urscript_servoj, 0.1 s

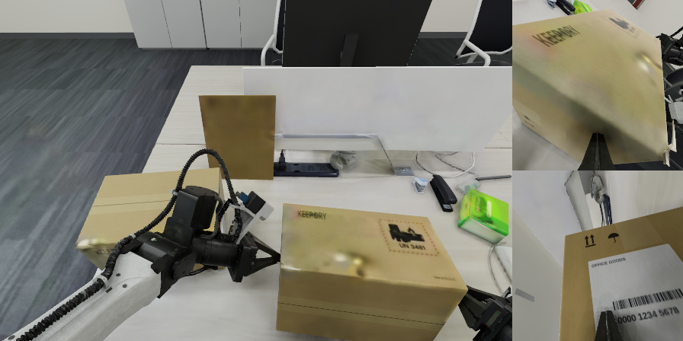R joints -69 82 51 -74 -75 1, 221 -352 186, 88 41 -24, -33 16 -93, 0. L joints -23 76 52 -18 52 0, 258 -25 202, 10 -90 -42, -78 -34 53, 0. Camera 4 -4 693, 71 3 -71, 3 -100 -1
servoj([-1.2032, 1.4317, 0.8856, -1.2990, -1.3143, 0.0091]) # right
rq_move(255) # right
servoj([-0.4015, 1.3341, 0.9064, -0.3125, 0.9119, 0.0002]) # left
rq_move(255) # left

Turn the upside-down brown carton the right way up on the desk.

servoj([-1.2258, 1.3763, 0.8215, -1.4194, -1.2520, -0.0153]) # right
servoj([-0.4474, 1.3035, 0.8363, -0.2762, 0.9236, -0.0018]) # left
